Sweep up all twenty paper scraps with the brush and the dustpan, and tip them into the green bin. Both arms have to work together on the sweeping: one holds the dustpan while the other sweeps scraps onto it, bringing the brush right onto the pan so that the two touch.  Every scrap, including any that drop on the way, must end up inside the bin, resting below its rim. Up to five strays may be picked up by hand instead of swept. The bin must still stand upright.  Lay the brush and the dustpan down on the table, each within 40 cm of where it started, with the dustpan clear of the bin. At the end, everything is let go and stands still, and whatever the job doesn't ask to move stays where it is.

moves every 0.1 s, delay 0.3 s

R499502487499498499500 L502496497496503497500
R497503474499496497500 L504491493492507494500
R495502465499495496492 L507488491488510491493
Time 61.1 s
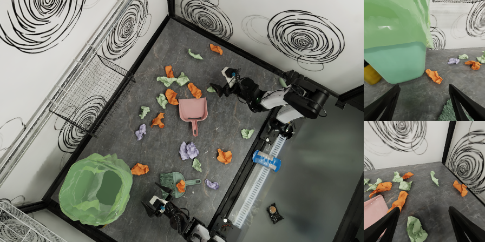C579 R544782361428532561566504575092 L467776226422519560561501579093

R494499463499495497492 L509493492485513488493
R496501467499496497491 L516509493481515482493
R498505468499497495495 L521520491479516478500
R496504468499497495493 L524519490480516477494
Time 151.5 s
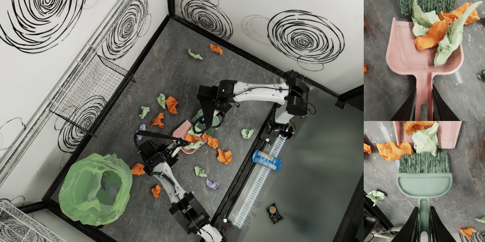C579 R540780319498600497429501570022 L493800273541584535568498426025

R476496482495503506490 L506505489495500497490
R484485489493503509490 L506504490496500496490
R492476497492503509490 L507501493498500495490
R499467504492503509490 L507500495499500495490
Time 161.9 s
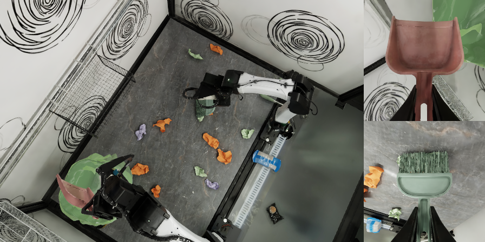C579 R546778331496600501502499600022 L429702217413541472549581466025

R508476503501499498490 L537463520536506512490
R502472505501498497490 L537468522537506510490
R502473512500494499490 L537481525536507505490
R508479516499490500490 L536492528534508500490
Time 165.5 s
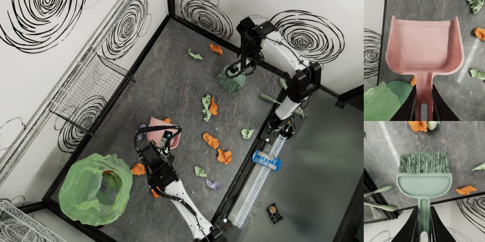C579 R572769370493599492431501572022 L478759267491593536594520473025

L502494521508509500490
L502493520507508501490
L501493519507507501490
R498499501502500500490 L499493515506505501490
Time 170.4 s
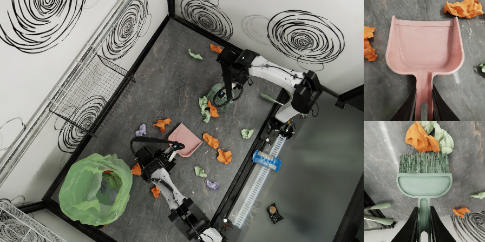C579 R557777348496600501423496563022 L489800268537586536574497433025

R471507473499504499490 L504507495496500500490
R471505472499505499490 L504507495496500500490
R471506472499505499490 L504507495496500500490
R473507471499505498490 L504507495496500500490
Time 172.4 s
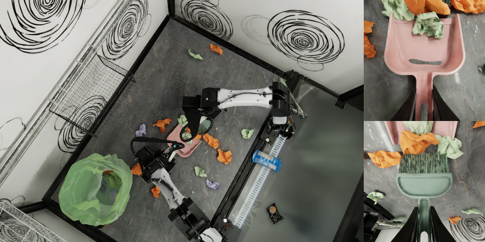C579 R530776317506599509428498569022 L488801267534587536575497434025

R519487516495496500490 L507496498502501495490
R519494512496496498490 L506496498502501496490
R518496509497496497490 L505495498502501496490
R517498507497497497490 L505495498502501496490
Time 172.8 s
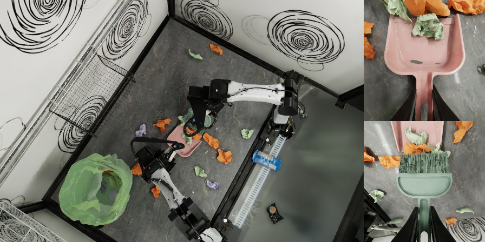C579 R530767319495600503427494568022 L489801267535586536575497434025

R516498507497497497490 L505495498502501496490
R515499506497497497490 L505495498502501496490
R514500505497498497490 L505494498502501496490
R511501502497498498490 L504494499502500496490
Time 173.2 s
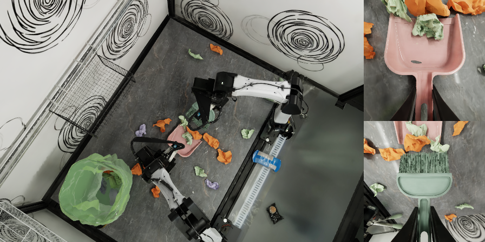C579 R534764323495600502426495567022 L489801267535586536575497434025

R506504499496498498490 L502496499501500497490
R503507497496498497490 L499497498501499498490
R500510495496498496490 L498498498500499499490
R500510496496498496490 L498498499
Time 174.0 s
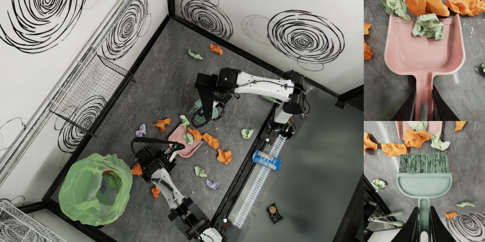C579 R536763325496600500425497567022 L490801267537586536575496434025

R500509499497499497490 L499498499
R500509499497499497490 L499498499
R500509499497499497490 L499498499
R500509499497499497490 L499498499
R500509499497499497490 L499498500
R500508498497499497490 L499498500
R500505498 L499498500
R500502499 L499498500
L499498500
L499498500
L499498500
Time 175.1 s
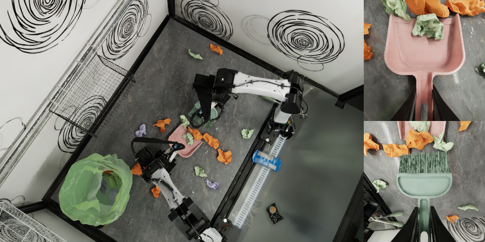C579 R536765324498600498425500566022 L490801267537586536575496434025

L499498500
L498498501
L498498501
L498499502
L498498502
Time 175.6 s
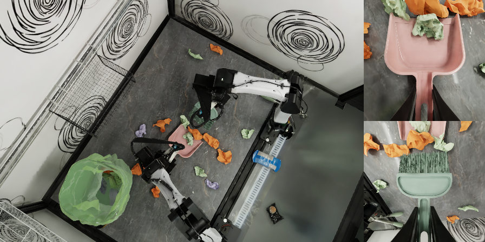C579 R536765324498600498425500566022 L490801266537586536575495434025

L498499502
L498499502
L498499502
R505498498500498502490 L498484507506500499490
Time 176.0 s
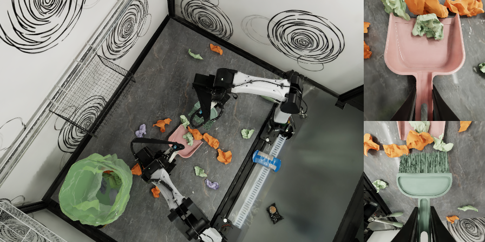C579 R536765324498600498425500566022 L490801266538585536575495434025

R509496497500496504490 L498470511510499498490
R515498496500493505490 L498456514514499496490
R519498496499492505490 L498444516517499495490
R518498496499492505490 L502451503512500497490
R515500496499492505490 L507464488505501498490
R516502495499491504490 L511478473501499501490
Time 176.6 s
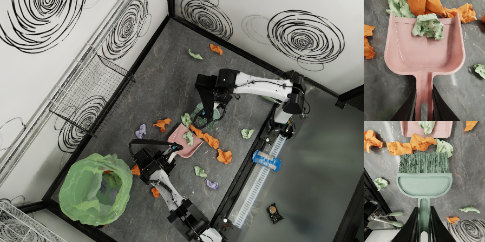C579 R539765324498600497422501563022 L490797267541583539576493435025

R518503494499491504490 L514489464499497502490
R519503494499490504490 L514493460501497503490
R520503493499490504490 L508492462504497506490
R518503494499490504490 L505492463505498505490
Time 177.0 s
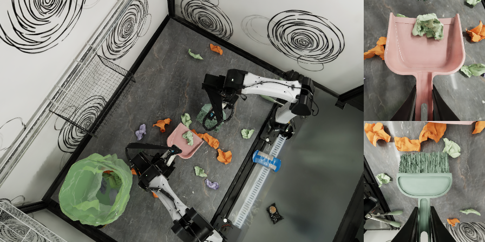C579 R544766323496600495418500557022 L491788262542580543577494436025

R517505494499491503490 L506492463505499503490
R513508494500492503490 L504493463504499502490
R510511494501494502490 L505494461503499501490
R505515496503496501490 L505495459501499500490
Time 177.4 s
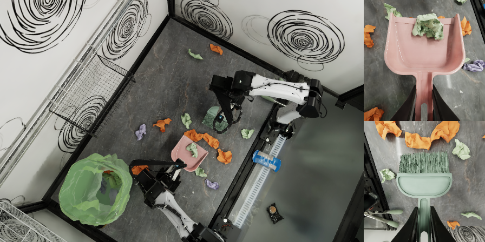C579 R551767321495600493413500549022 L496787248541580545580493440025

R502518499504499500490 L505496458499500500490
R500522499505500499490 L507499458499500499490
R499525499505500498490 L509501456498500499490
R499526499505501497490 L512503454499499500490
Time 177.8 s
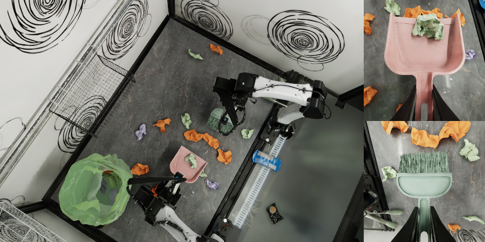C579 R554770320496600492411500545022 L496786235538580547583493444025

R499527499505501497490 L513503453499499501490
R494521493505502498490 L514503454499497503490
R490515487505502500490 L513503454499495504490
R484508478504502502490 L512508459497496504490
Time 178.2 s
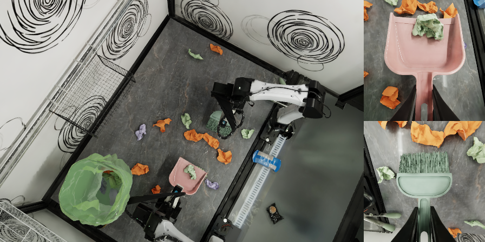C579 R554776318498600494410501543022 L497787221537579549586491449025

R481503473503503503490 L509513464496498503490
R479501470503504503490 L508526476491502503490
R476498468503505503490 L507537484488504503490
R476498466503505503490 L504540491487504505490
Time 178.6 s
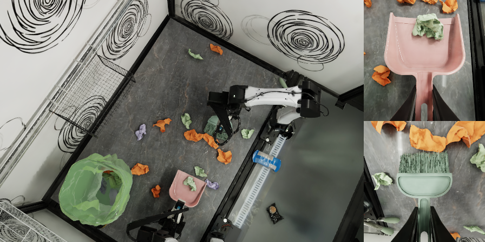C579 R551780313500600496409501541022 L499787207529580553591494458025

R477499465502505502490 L500539494488503506490
R480499465502505502490 L497526495491502505490
R481500466502506501490 L495516496494501504490
R482499466502505501490 L496509497495500503490
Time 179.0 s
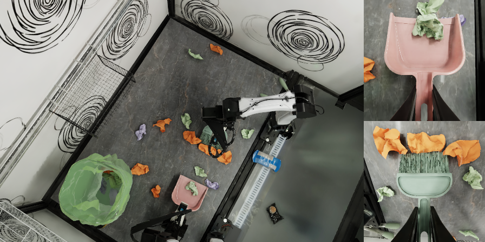C579 R544780301499600497408500540022 L501796203529584546590492457025

R482499466503505501490 L500506497496500501490
R483499467503505501490 L503505497496501500490
R483500467503505501490 L503505497496501500490
R483500467502505501490 L503505497496501500490
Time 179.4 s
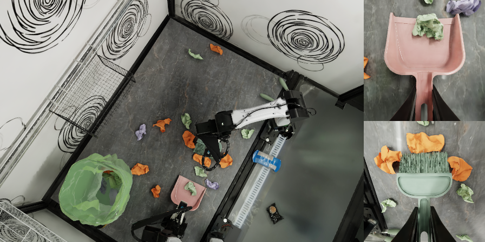C579 R537780288498600497409500541022 L499800202525587543590495457025

R483500467502504501490 L503505497496501500490
R483499466502504501490 L503505497496501500490
R484498466502504501490 L503505497496501500490
R485497468502504501490 L503505496497500499490
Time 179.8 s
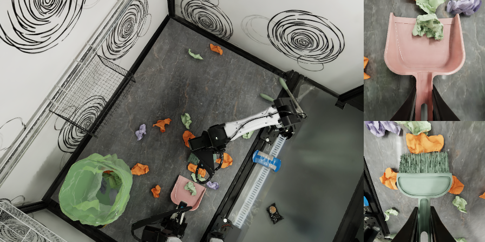C579 R531780276498600497409499541022 L499800202525587543590495457025

R486496470502504501490 L504505496497500499490
R487498473503504500490 L504505495497500499490
R488501474503503500490 L504504495497500499490
R491505477503503500490 L503504495497500499490
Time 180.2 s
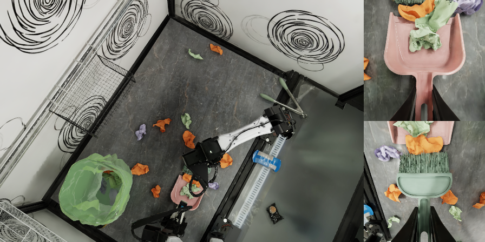C579 R526779266497600497409498542022 L499800203525587542590495457025

R493507480503503500490 L504504495497500499490
R498497491502502501490 L504503496497500499490
R501488502501502503490 L503503496
R507482513 L503502496499500499490
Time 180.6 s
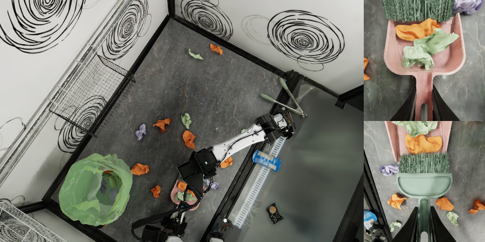C579 R520779255496600497410498543022 L499801203525587542590495457025

R510475521501501502490 L503501497
R515469526 L502501497500501499490
R515466530 L502500498501501499490
R518469531501500502490 L502500498502501498490
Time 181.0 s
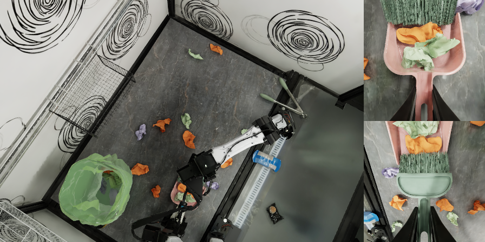C579 R520778254496600498410498543022 L499801203525587542590495457025

R518474528 L502500499
R515482520 L502499499
R513486518 L502499499
R512487516 L502499500
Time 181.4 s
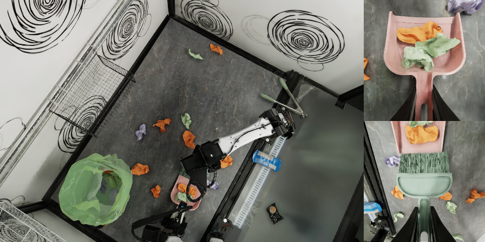C579 R523770262496600498410497544022 L499801203525587542590496457025

R511487515 L501498500502500498490
R510486514 L501498499
R509487512500499502490 L501498500502500498490
R507492506500499501490 L501498499
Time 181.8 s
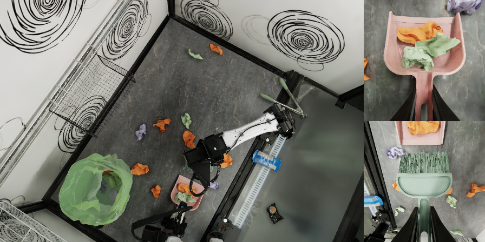C579 R527767268497600498410498544022 L499801203525587543590496456025

R505497502500500500490 L501498498501501500490
R504500497499500499490 L500499498
R503501496 L500499497500501501490
R502501496 L500499497
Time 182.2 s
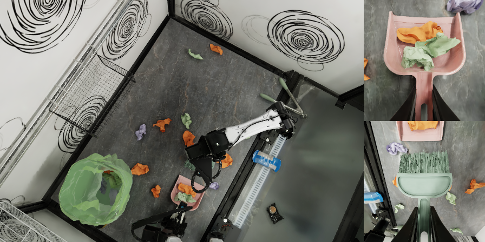C579 R528765270497600498410498544022 L499801203525587543590496456025

R501501498 L500499497
L500499497
L500499497
L501499498
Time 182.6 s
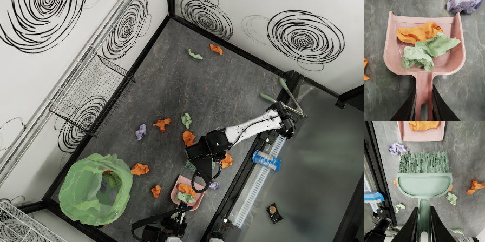C579 R528765270498600497410499544022 L499801203525587543590496456025

L501499499
L501499500
L502499500
L502499500
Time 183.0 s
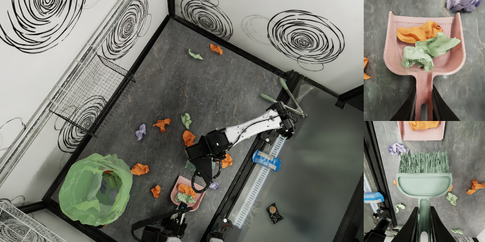C579 R529765270498600497410499544022 L499801202524587542589497456025

L502499500
L502499500
L502499500
L502499500
L502499501
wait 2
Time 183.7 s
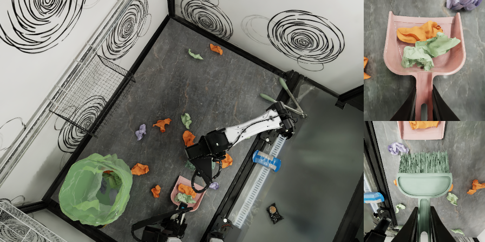C579 R529765270498600497410499544022 L499801202524587542589497455025

hold
R500495514499502502490 L496488506507496498490
R499492529498505504490 L491477510513491496490
R499490527498504504490 L490477511513492497490
R496487532498505505490 L487470520518490498490
R495490532498505505490 L488465526522488497490
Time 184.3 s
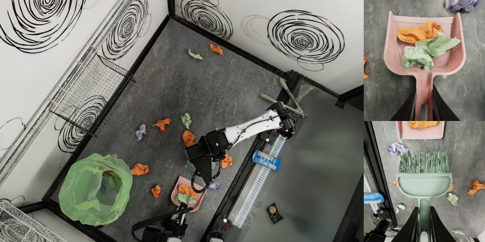C579 R529766271499600498411500545022 L500800201525587543590495457025

R496496538498505503490 L486457530524485497490
R495497542498506503490 L483450531524484498490
R494495537498505504490 L483453529522486498490
R494496534498504504490 L483452528519488498490
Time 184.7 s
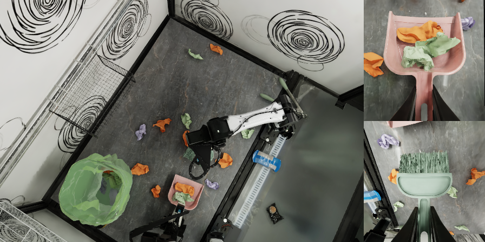C579 R529765282496600496415499553022 L498794204523580555594498465025

R493497534498505503490 L483451528516489498490
R491498535498505503490 L483448528515490499490
R483500531498509502490 L482445527511490501490
R474502526498513502490 L482445525508490502490
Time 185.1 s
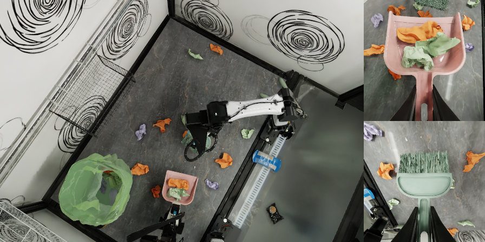C579 R527765295495600496421499561022 L494783210515571569597501478025

R472503517497512502490 L483453522506492502490
R467504508497515501490 L484453520504491502490
R464502503497518501490 L483454519503490502490
R464499501497518502490 L484455517502490503490
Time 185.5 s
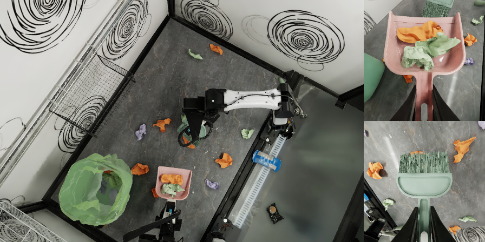C579 R522766306493600495428498570022 L490770215507568573599504487025

R465501500497519503490 L481453515501489505490
R466501500497520503490 L480452513500487505490
R467501500497519503490 L480455512500488505490
R464502499497519506490 L478453510500485506490
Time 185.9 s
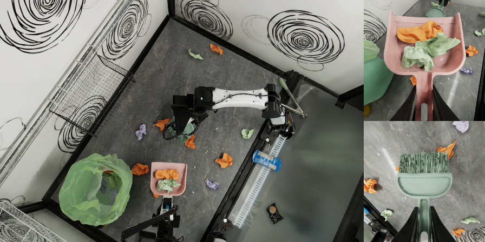C579 R511767307489599495440498580022 L487758220500567574600505495025

R464504499497519507490 L476452509500483506490
R468503499497517508490 L477457508501485506490
R462502500498518510490 L472455506501483507490
R459502501499519512490 L467455504501481506490
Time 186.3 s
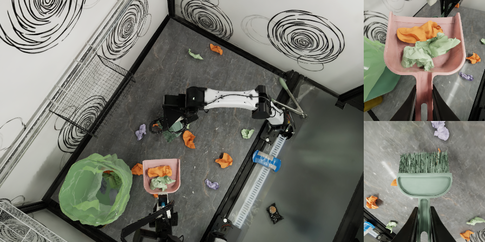C579 R501767307484599495456498590022 L483747223491569571600507506025

R460501502500517512490 L468459505501483506490
R460503502500518513490 L464460503501481507490
R458503503500519514490 L462462500500480507490
R459501503501517514490 L463463500500481508490
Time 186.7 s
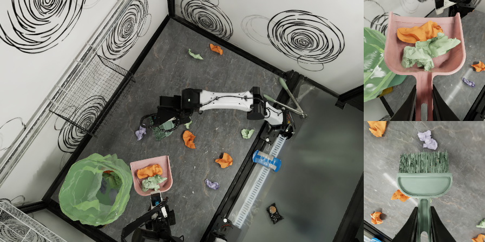C579 R493769306477597495472498596022 L478736223478571567597510521025

R458505502501518514490 L458462496500481510490
R458507501501519515490 L455465493499480510490
R461506502501518514490 L456468492499481510490
R458504502502518516490 L453470489498481511490
